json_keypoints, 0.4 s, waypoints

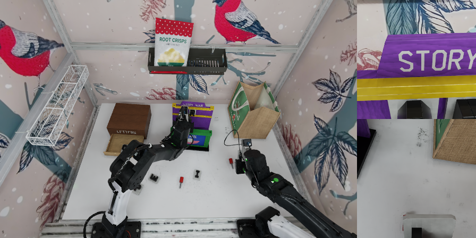R 269 -246 151, 80 -2 -60, 4 -99 10, 6. L 491 10 187, 98 -13 -14, -13 -99 -1, 31. Camera -128 72 919, 63 -3 -78, -2 -100 2
{"right": {"points": [173.5, -242.8, 223.1, 268.6, -232.7, 149.4, 269.7, -258.7, 152.0]}, "left": {"points": [372.9, 25.5, 203.5, 487.2, -15.6, 186.8, 494.1, 34.9, 187.2]}}

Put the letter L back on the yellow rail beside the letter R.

{"right": {"points": [229.7, -222.0, 227.5, 343.5, -219.8, 188.4, 342.4, -239.7, 189.2]}, "left": {"points": [373.7, 26.0, 202.5, 488.9, -12.5, 186.1, 494.7, 37.1, 186.1]}}
